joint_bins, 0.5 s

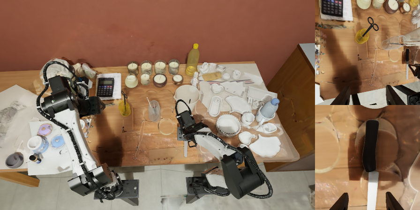R joints 25 74 37 -33 8 26, 247 -131 56, 36 2 -93, -5 -100 -4, 49. L joints 24 81 102 -90 27 16, 274 256 325, 48 -28 -83, -4 -95 30, 49. Camera -139 13 1000, 52 0 -85, -4 -100 -2

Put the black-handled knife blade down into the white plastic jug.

128 129 129 127 128 127 136 128 128 128 128 128 128 135
